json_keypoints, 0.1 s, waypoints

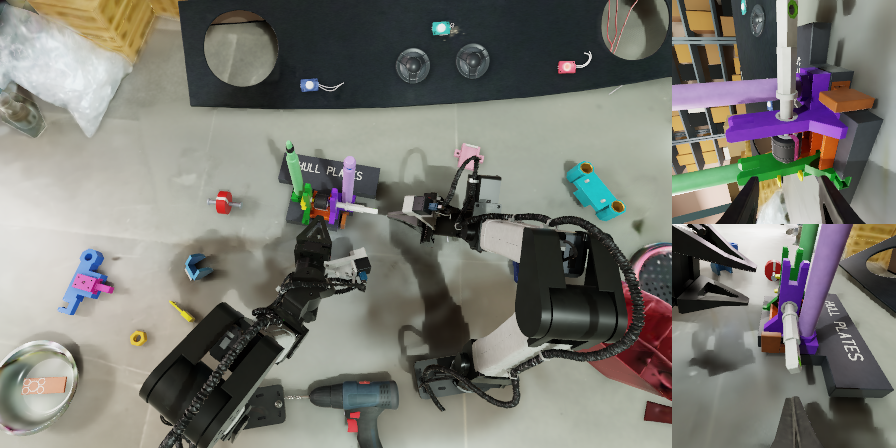R 330 -143 69, 36 88 -31, 93 -34 12, 0. L 323 15 86, 92 -29 -26, -25 8 -97, 43. Camera 87 17 829, 30 -5 -95, -15 -99 0
{"right": {"points": [286.0, -248.1, 106.8, 320.3, -139.3, 68.2, 338.9, -146.2, 70.6]}, "left": {"points": [213.0, 50.6, 116.9, 315.7, 17.8, 55.5, 331.1, 12.6, 116.0]}}

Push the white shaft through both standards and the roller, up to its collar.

{"right": {"points": [294.7, -247.7, 104.4, 322.5, -134.9, 73.0, 341.5, -141.4, 72.8]}, "left": {"points": [212.7, 50.8, 115.3, 316.1, 18.0, 55.2, 330.8, 12.9, 116.0]}}
